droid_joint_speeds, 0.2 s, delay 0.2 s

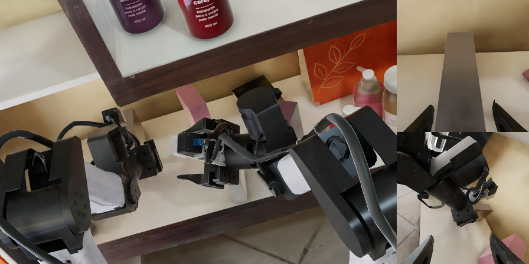R joints 22 83 29 36 -46 -42, 293 66 157, 35 91 -21, 85 -22 49, 66. L joints 2 100 34 34 -1 -1, 426 203 47, 84 6 -53, 7 -100 0, 68. Camera -298 -117 850, 67 16 -73, -6 -96 -27

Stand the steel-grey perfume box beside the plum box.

[0.00, 0.00, 0.00, 0.00, 0.00, 0.00, 0.27, 0.00, -0.01, 0.00, 0.02, 0.01, 0.01, 0.27]
